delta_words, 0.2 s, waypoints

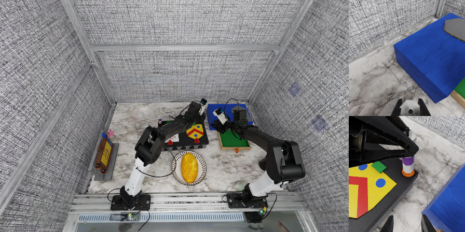R 255 744 547, -59 57 57, 70 0 71, 33. L 184 721 612, 56 48 67, 77 0 -64, 18. Camera 889, 0 77 63, 100 0 0

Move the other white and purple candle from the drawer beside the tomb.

R open 1 L right 1 down 12 away 1 tipnear 1 cw 1 tipleft 1 close 18
